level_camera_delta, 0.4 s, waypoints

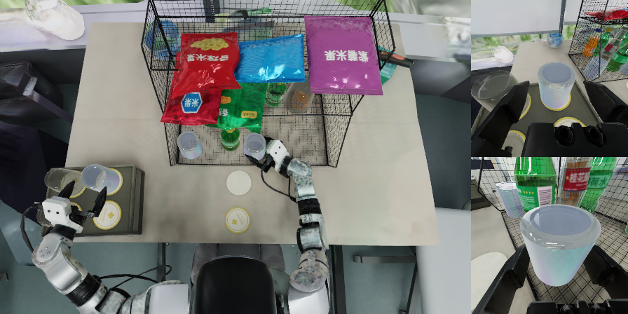R 54 807 251, -79 30 54, 57 2 82, 69. L -384 671 103, 17 32 93, 98 -1 -17, 81. Camera 843, -1 96 26, 100 1 0

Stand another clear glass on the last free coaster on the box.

R501488501502500502489 L499492492500500500501
